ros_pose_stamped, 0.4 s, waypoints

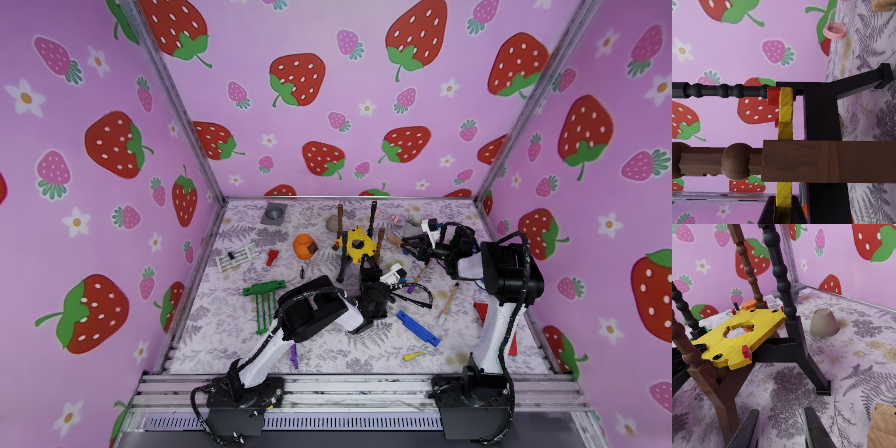R 424 -178 118, 34 94 -8, 90 -35 -25, 27. L 367 -40 115, 99 10 -1, -1 1 -100, 8. Camera -124 55 882, 64 0 -77, 0 -100 -1
right_pose: {position: {x: 0.4243, y: -0.1782, z: 0.1179}, orientation: {x: -0.649, y: -0.341, z: -0.504, w: 0.457}}
right_gripper: {position: 0.0265}
left_pose: {position: {x: 0.3667, y: -0.0396, z: 0.1151}, orientation: {x: -0.526, y: 0.477, z: -0.469, w: 0.525}}
left_gripper: {position: 0.0079}

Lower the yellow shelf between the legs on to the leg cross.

right_pose: {position: {x: 0.4243, y: -0.1782, z: 0.1179}, orientation: {x: -0.650, y: -0.340, z: -0.503, w: 0.457}}
right_gripper: {position: 0.0274}
left_pose: {position: {x: 0.3681, y: -0.0383, z: 0.1007}, orientation: {x: -0.528, y: 0.474, z: -0.469, w: 0.526}}
left_gripper: {position: 0.0000}
